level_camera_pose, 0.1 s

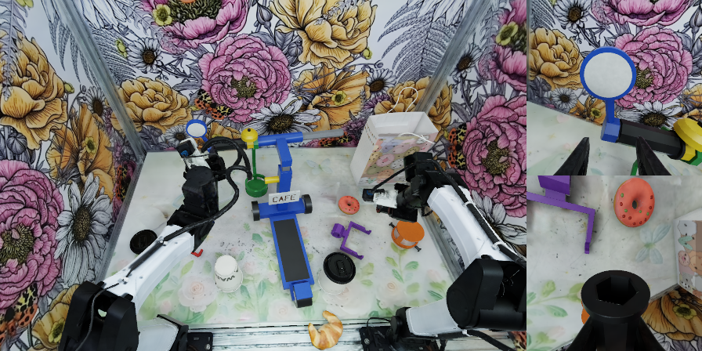R 402 699 446, 4 95 32, 26 -32 91, 32. L -159 538 529, -13 1 99, 93 -35 13, 44. Camera 860, 0 77 64, 100 0 0
R600675361504595532526468591032 L460634382487501599593465513044

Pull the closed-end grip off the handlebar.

R602682354503598522532479592019
